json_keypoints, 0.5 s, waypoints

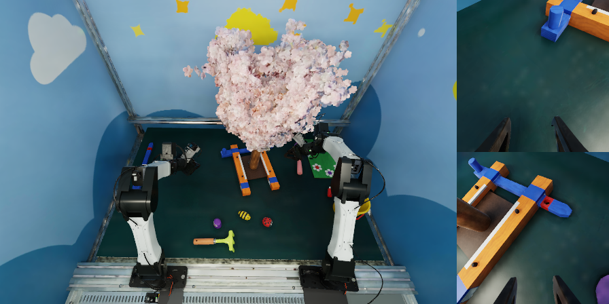R 530 -243 74, 31 65 -69, 73 -63 -26, 37. L 481 222 48, 56 -52 -64, -68 -74 1, 41. Camera -126 62 870, 64 0 -77, 1 -100 1
{"right": {"points": [492.2, -320.8, 157.7, 508.8, -224.9, 81.9, 550.4, -260.9, 66.9]}, "left": {"points": [414.1, 284.5, 125.3, 460.5, 199.1, 48.5, 501.8, 244.2, 47.7]}}

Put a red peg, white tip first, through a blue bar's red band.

{"right": {"points": [456.1, -335.5, 200.6, 475.8, -263.7, 102.0, 496.0, -315.5, 85.5]}, "left": {"points": [403.1, 343.7, 128.4, 490.4, 286.5, 61.2, 508.6, 347.8, 63.1]}}
